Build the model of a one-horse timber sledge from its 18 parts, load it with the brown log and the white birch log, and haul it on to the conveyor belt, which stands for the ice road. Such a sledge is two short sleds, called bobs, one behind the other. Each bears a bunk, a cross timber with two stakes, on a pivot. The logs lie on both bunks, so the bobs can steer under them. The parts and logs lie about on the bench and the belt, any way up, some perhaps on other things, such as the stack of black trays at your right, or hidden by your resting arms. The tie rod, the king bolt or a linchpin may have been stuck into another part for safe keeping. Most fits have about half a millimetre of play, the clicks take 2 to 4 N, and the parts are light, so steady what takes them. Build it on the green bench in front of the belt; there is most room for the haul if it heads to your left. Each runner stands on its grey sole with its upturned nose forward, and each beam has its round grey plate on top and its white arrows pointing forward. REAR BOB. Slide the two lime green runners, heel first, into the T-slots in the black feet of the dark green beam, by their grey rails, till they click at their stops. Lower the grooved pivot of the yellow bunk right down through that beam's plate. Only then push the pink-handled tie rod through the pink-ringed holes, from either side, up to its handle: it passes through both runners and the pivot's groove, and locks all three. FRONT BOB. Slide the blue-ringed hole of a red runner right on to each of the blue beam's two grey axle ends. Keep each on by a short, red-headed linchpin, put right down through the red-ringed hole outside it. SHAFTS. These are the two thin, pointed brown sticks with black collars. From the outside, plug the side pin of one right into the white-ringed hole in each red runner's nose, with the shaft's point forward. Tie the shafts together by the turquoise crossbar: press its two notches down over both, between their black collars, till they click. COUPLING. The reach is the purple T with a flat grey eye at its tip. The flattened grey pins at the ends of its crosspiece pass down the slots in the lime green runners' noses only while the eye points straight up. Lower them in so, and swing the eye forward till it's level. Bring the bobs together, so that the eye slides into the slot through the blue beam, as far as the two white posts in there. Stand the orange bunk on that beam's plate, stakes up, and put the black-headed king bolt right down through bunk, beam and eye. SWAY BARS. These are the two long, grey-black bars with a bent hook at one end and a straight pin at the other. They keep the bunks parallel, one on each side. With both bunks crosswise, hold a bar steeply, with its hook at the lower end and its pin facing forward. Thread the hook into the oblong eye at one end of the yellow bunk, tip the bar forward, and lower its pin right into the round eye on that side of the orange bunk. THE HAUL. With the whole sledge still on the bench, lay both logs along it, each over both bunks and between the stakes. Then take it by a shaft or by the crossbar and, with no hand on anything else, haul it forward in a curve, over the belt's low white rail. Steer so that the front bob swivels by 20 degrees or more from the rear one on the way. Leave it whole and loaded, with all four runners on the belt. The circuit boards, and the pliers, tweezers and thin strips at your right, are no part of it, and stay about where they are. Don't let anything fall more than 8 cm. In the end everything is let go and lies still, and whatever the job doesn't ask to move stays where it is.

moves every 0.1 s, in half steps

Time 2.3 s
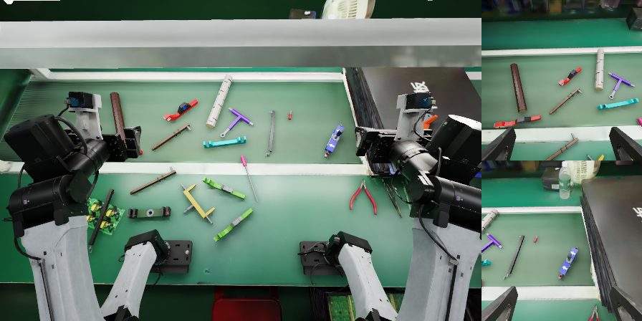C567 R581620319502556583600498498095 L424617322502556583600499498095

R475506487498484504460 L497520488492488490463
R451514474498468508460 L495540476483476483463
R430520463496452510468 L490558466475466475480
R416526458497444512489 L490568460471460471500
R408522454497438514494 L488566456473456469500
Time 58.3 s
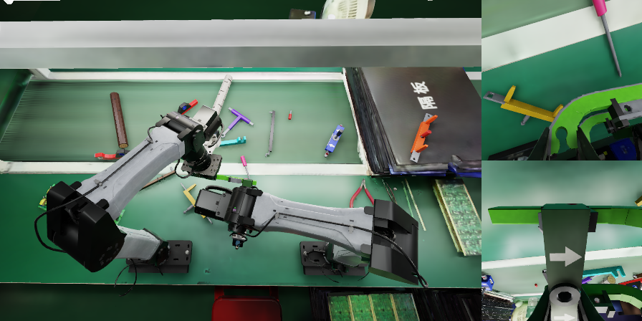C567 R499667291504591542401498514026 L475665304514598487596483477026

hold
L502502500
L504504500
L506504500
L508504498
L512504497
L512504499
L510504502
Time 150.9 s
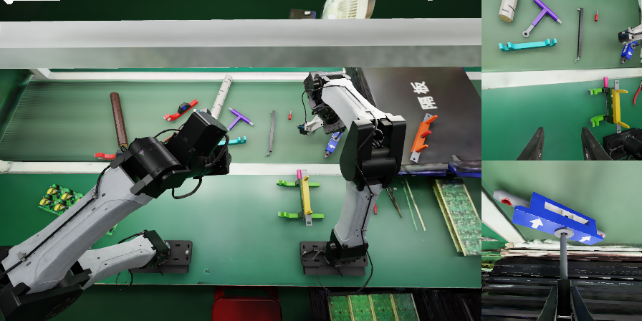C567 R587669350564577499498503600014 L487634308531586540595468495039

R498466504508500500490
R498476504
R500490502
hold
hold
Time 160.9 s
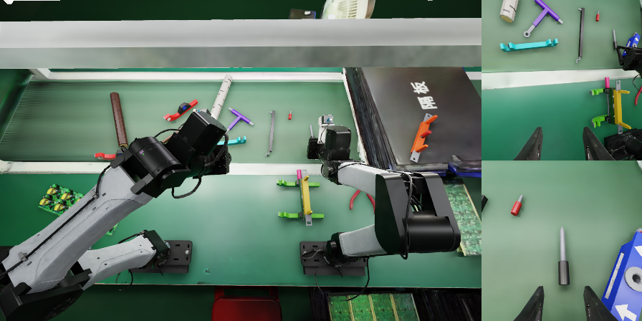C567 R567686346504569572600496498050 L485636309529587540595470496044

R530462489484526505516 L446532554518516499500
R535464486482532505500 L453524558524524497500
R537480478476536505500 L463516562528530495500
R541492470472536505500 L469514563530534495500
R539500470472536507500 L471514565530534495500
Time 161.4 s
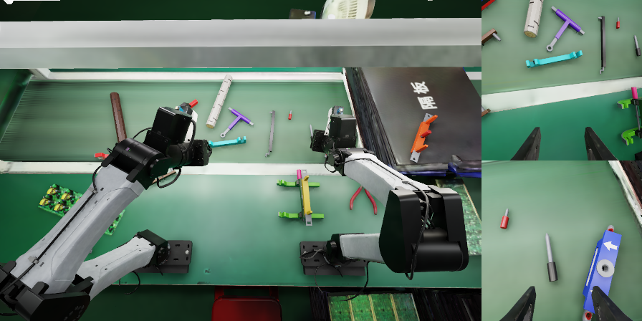C567 R571677345514575565598498482058 L470646320529585544596473489045

R539500474476536507500 L471514565532536495500
R539500480480536505500 L471512565534536494500
R531502485484528503500 L488502549528530495500
R531512487484526503500 L488506551526530495500
R533522484484528505500 L483508557528530495500
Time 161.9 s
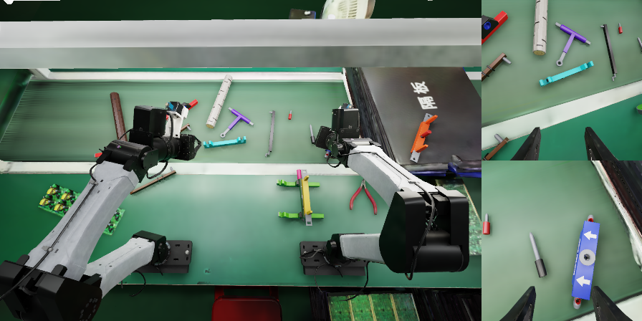C567 R576676343521580556594498466058 L461651329535579550593474475045

R537528486482532505500 L467520564528530497500
R536530490482530505500 L459524568530530499500
R534528496484528503500 L465520568532534499500
R534528498484526503500 L465516570534534496500
R528522497488520501500 L484502549530530497500
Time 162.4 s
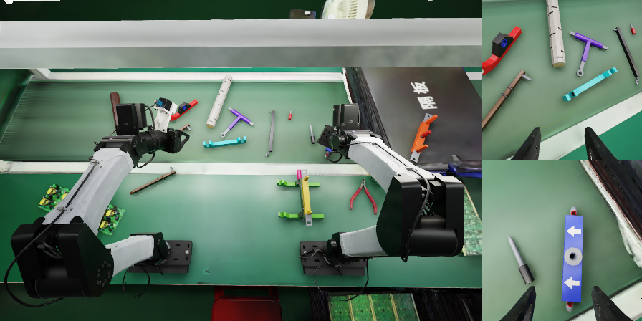C567 R580679342527585546588498453058 L449660340540575553591477465045

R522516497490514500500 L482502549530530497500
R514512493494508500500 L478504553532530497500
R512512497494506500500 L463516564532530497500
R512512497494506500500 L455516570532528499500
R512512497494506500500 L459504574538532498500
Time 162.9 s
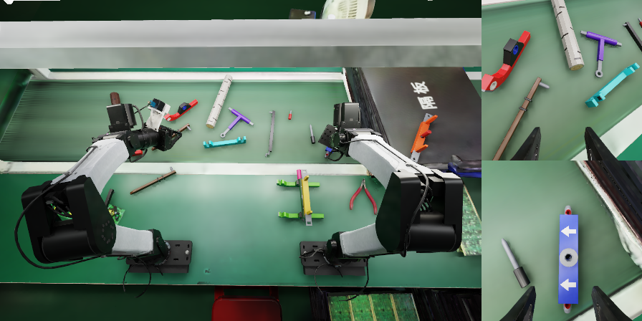C567 R581680342528586543587497450058 L441669349546571554586480454045

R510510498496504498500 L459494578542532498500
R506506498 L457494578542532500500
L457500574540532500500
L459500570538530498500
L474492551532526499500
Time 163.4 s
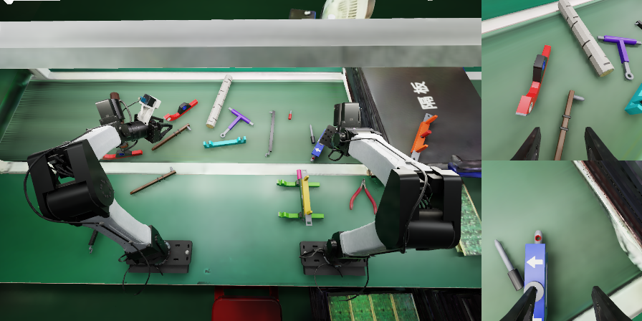C567 R582681342529586542586496449058 L430675361552563558580488442045

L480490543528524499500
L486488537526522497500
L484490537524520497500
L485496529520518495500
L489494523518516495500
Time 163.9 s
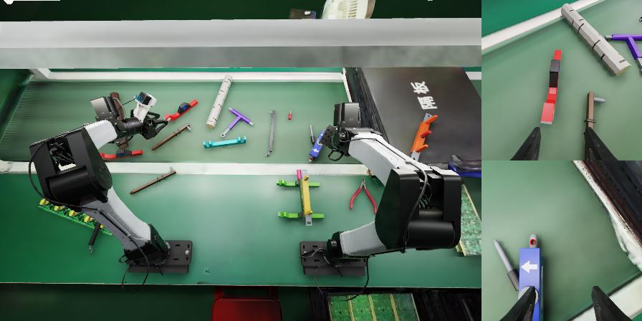C567 R582681342529586542586496449058 L425677367556559559576494435045

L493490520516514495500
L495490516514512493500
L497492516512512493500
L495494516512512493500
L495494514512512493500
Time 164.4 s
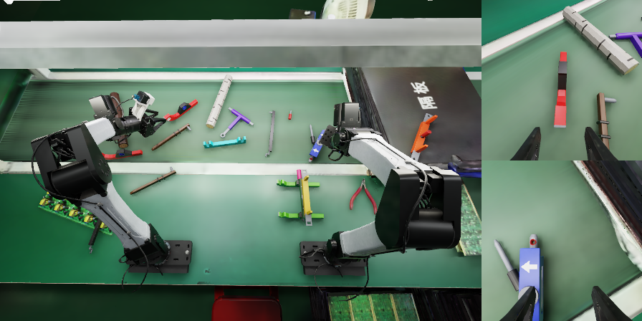C567 R582681342529586542586496449058 L422678370557556560573498432045

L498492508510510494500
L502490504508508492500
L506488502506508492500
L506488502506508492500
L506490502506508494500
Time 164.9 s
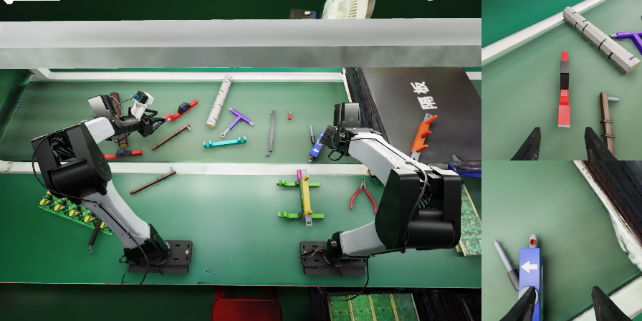C567 R582681342529586542586496449058 L422678371558555560572499431045

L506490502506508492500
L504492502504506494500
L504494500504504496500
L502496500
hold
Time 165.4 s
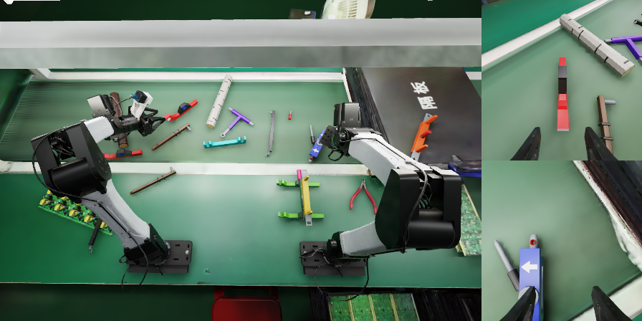C567 R582681342529586542586496449058 L422677371561552559570498429045

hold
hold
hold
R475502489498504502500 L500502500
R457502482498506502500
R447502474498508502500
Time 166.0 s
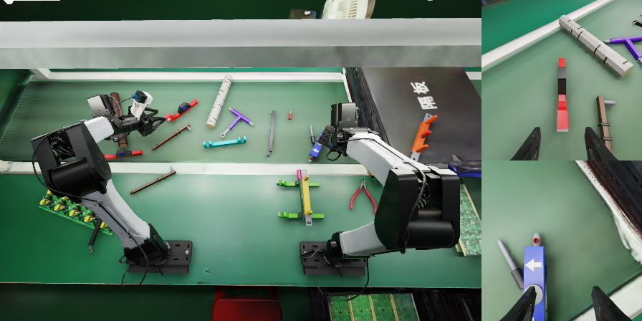C567 R579681342529586542585496448058 L423677371562552559570498429045

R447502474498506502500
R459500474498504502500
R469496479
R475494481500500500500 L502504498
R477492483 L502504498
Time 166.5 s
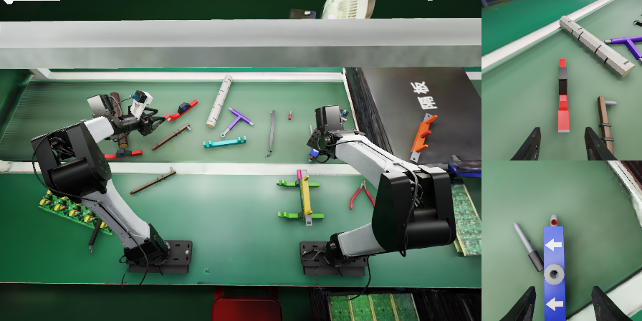C567 R571682340528586541585497448058 L422677371562552559570499429045

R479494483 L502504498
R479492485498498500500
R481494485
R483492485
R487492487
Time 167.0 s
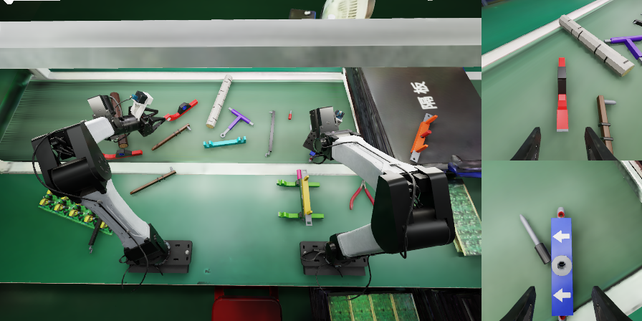C567 R568682339528587541586497449058 L423677371562552559570499429045

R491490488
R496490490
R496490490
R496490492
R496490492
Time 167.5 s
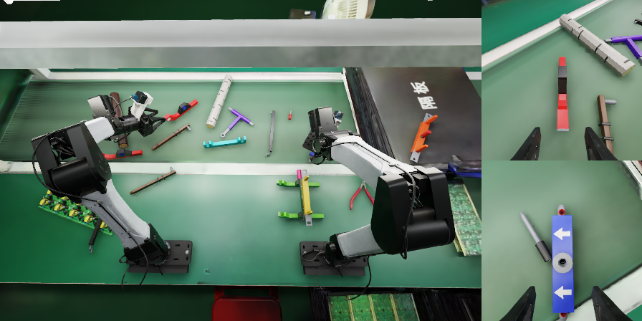C567 R568682338528587541586497449058 L422678371561552559570499429045

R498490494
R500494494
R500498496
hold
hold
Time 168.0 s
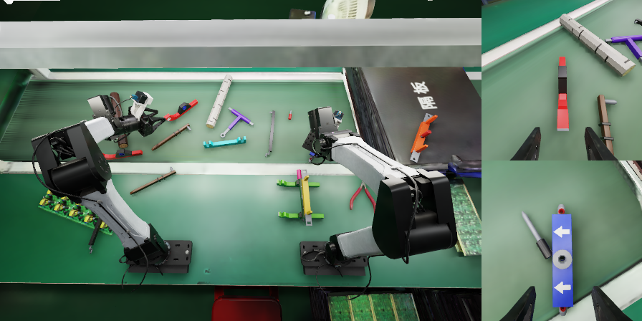C567 R567681337528587541586496449058 L422678371561552559570498429045

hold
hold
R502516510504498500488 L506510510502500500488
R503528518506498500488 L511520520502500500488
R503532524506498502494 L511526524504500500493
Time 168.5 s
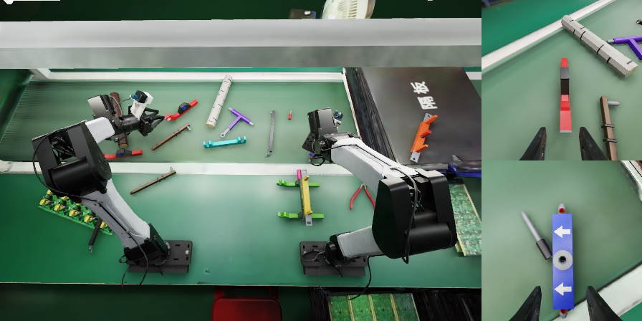C567 R567682338528586542586497449047 L422678372561552560571499429034

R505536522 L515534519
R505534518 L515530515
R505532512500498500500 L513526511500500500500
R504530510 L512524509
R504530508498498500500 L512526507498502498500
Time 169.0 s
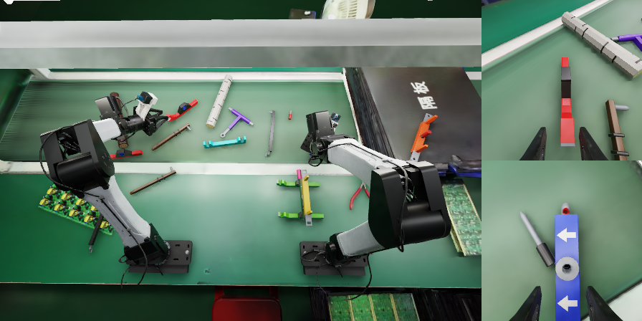C567 R567687340528586543586498449047 L425682375561551561571500429034

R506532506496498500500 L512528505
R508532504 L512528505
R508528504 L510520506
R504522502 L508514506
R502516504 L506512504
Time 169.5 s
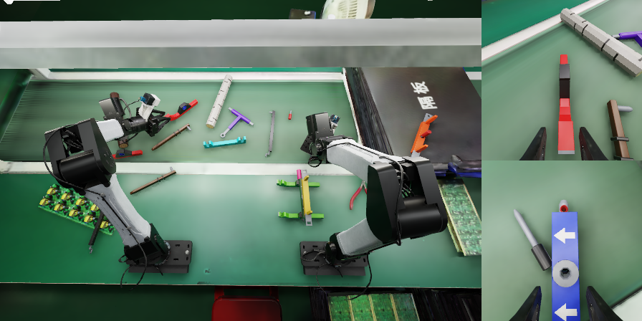C567 R568689340528586543586497449047 L426684375561551560570499429034

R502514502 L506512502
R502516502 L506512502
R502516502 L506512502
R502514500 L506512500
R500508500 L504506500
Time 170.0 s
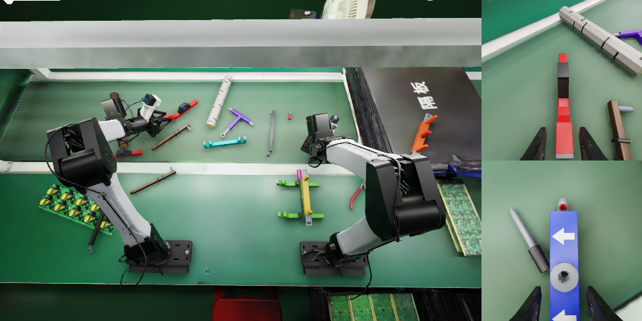C567 R569691340528586542586497450047 L426686375562551560570498429034

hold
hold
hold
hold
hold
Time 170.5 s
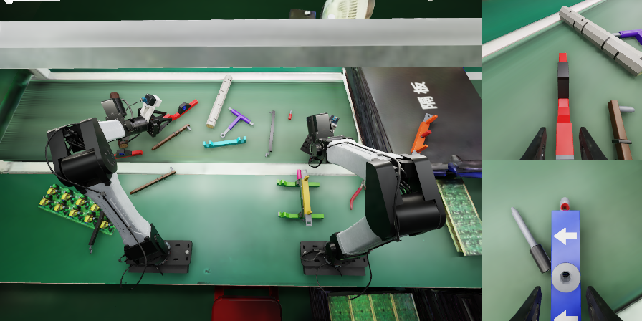C567 R568691340527586542587497450047 L426686375562551560570499429034

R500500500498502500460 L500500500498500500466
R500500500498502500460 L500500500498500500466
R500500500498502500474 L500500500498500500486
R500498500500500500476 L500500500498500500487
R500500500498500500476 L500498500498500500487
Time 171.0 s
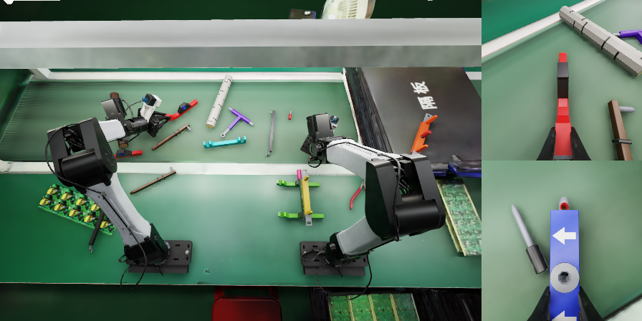C567 R568691340527587542587497450026 L426686375562551560570499429014

R500498500500500500476
hold
hold
hold
hold
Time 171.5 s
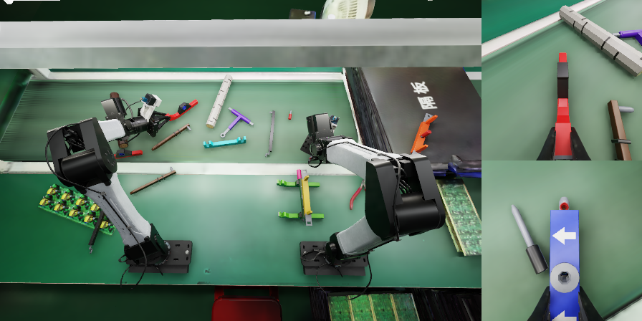C567 R568691340527587542587497450026 L426686375562552559570498429014

hold
R500468500 L506470494
R500438500 L511440485
R500396500 L534410460500504500490
R500360504 L555386437504506500490
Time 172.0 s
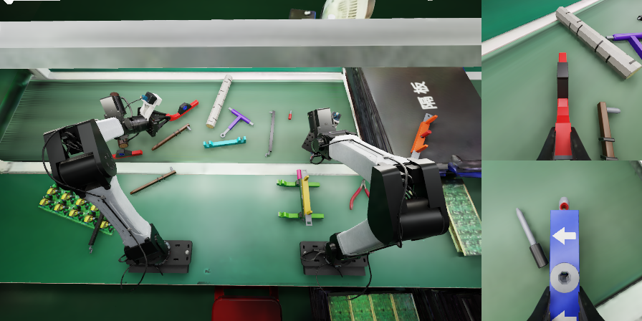C567 R568683340527587540587496450026 L429681372562554557570496429014

R496360502 L565394429508508500490
R494380490502498500490 L565416431508506498490
R491404478496496498490 L557442435506506498490
R495438478494496498490 L538466454
R479442479498490498490 L538470456506502498490
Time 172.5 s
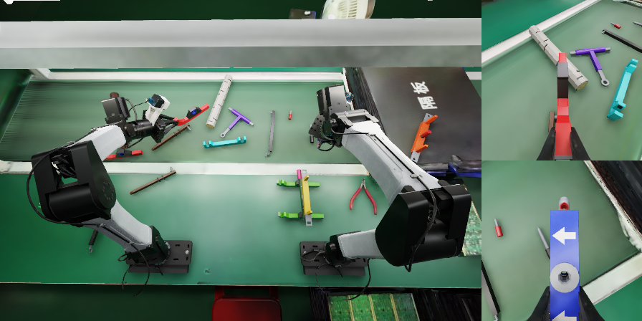C567 R568664341527587541587496450026 L441669359564554554566495425014

R461440478500482500490 L544472452508502498490
R445428478504474500490 L555470439508504498490
R455432488506478502490 L540464462514504499490
R453446488506476502490 L539464466516504499490
R449464484504474500490 L540470462516502499490
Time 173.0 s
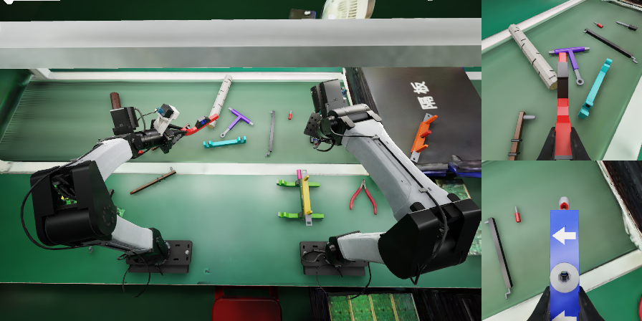C567 R560656337522588543592496461026 L450669347566555551564493424014

R435470481504468500490 L554476446514504499490
R447470486508474502490 L542472464514504499490
R449470488508474502490 L539470468516502499490
R445474488508472502490 L541472466516502497490
R433480485508466502490 L554478448514504497490
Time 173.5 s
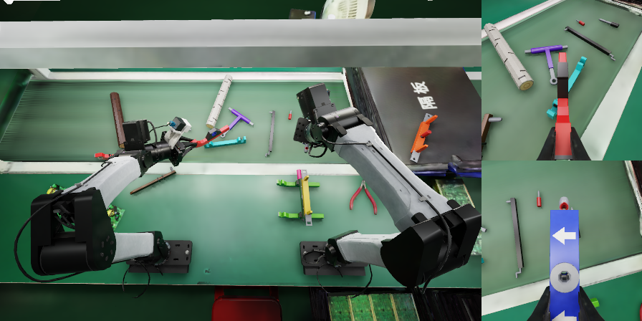C567 R551654335516588545597495475026 L459669337567556549562493422014

R447482488508474504490 L540474464514502497490
R449482488508474504490 L539472468516500497490
R447486486508472504490 L541474466514500497490
R433488483508466502490 L554478452514502495490
R445488486508474504490 L541476468514500495490
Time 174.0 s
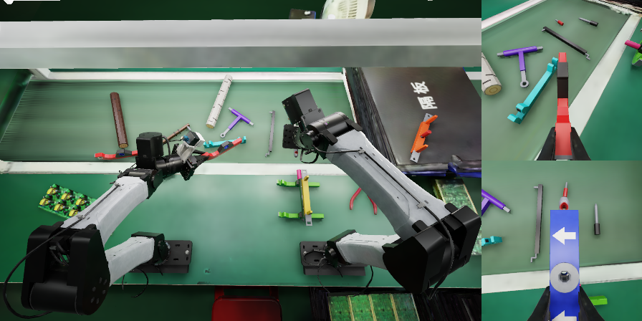C567 R539654331507588546600495495026 L471668323570556545557494418014

R446486490508474504490 L539476470514498495490
R444486491508472504490 L541476468514498495490
R431486487510468504490 L554476454514500495490
R444484491510474506490 L539474470514498493490
R444484493508474506490 L537476474512496493490
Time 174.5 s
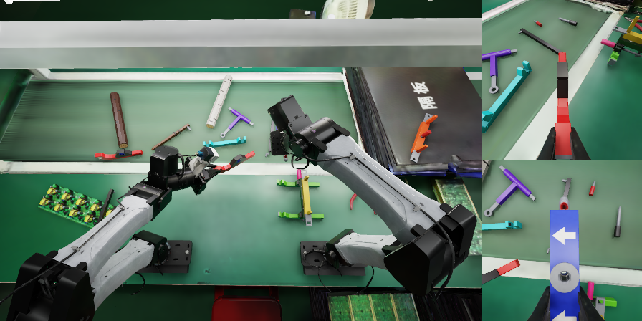C567 R530653328499588547599495511026 L481668312571556542554495416014

R442486491508472506490 L541480470512496493490
R429486487508466506490 L552482456512498493490
R440486493508472506490 L541478470514496491490
R438488497508472506490 L537478478514492489490
R434490497508472506490 L543480476512492489490
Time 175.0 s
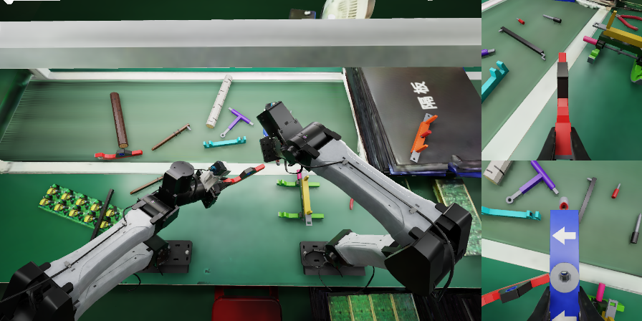C567 R521654324492589546596495526026 L489670301571558539551496414014

R422490493508466508490 L554482464511494487490
R434486499510472508490 L543476478513494487490
R430498499510470510490 L528476503513490485490
R424510497510470510490 L521474519513488483490
R420520494508468510490 L521478517513490483490
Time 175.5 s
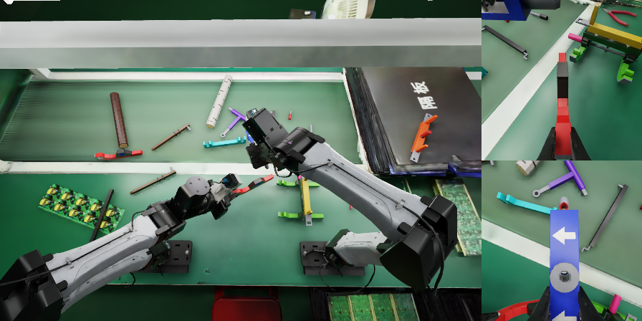C567 R510657322483588544590496543026 L496672295571559539550497413014

R440534495506476508490 L519476513511494485490
R464540500506484506490 L515470515511496483490
R476536503506490506490 L513466517513496483490
R478528505508492508490 L511466518511496483490
R476520507508494508490 L511468516511496485490
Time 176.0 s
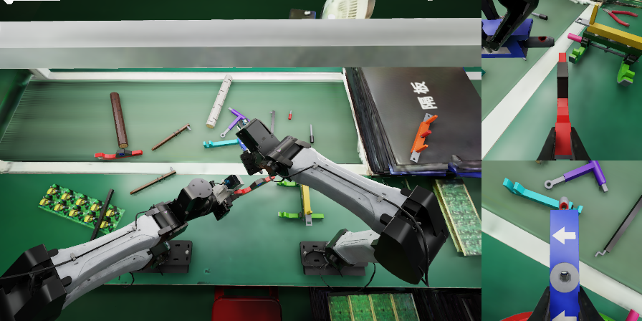C567 R507665321481589542587496549026 L497673294571558539551497414014

R478516507508494508490 L509470514511496485490
R478512507506494508490 L509472514511498487490
R480512505506494508490 L508474510510498490490
R480514503506494506490 L508476508508500492490
R482516503506494506490 L506482506506500494490
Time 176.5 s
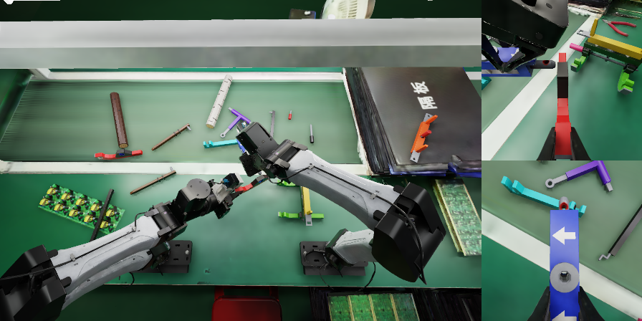C567 R506668321480588543587496549026 L498670296573553543551498414014

R484510503506494506490 L502492504
R484502503506496506490
R484496503506496506490
R484496503506496506490
R484496501504496506490 L500504498
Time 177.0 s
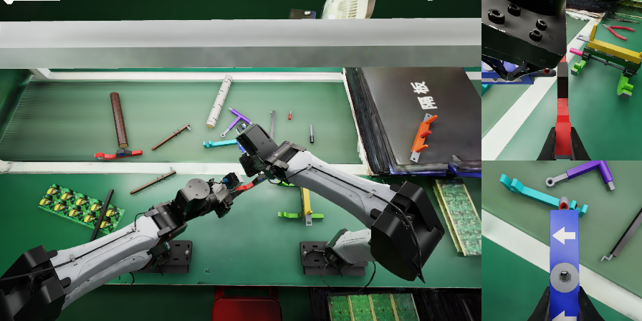C567 R506670322479588543587496549026 L498669296574551543551498414014

R486496501504496506490 L500504498
R488498501504496504490 L498504498
R492498500
R496498500
hold
